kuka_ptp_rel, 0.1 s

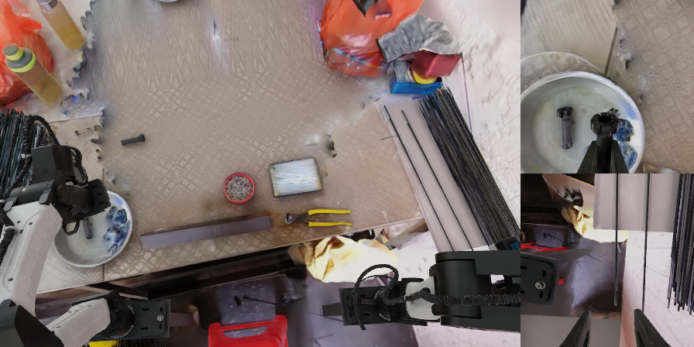R joints -100 80 55 -72 -17 -113, 17 -499 95, 31 7 -95, 21 -98 -1, 39. L joints 11 72 46 -46 -3 -9, 257 361 86, 30 11 -95, 34 -94 0, 12. Camera -13 -10 851, 39 -2 -92, -6 -100 0

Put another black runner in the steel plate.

R: GRIP(39.9)
L: PTP_REL {A1 0.29, A2 0.51, A3 -2.17, A4 2.69, A5 -0.26, A6 -0.31}
L: GRIP(0.0)
